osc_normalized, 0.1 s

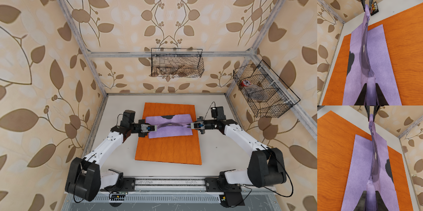R 294 -120 198, 19 88 -43, 85 7 52, 12. L 279 100 196, 29 -82 -49, -87 -2 -49, 12. Camera -124 60 913, 63 1 -78, 1 -100 -1

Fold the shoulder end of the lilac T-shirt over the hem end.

[-0.033, 0.001, -0.119, -0.020, -0.054, 0.019, 1.00, -0.033, -0.003, -0.118, 0.035, -0.044, -0.017, 1.00]
